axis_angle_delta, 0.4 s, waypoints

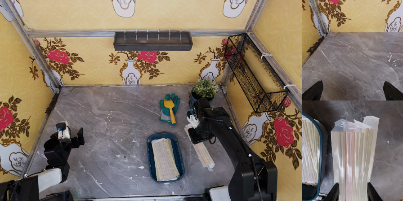R 255 -269 137, 12 2 -99, 29 -96 2, 39. L 332 344 115, 96 7 -27, 6 -100 -3, 92. Camera -114 -39 882, 64 -2 -77, -3 -100 0

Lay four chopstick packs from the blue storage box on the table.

right position: 0.8 -7.5 -2.5; rotation: 0.35 -0.23 0.91 4.9; gripper: 3.8
left position: 0.0 0.0 0.0
